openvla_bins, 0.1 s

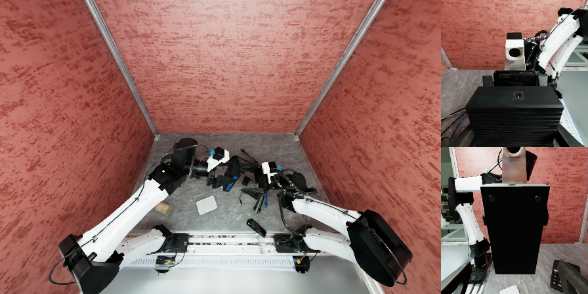R 91 125 539, -98 -14 -15, 1 -76 65, 92. L 42 94 502, 97 15 18, 0 76 -65, 67. Camera 800, 1 -64 -77

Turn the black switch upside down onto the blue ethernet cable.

123 126 131 128 129 132 255 128 128 128 128 128 128 144
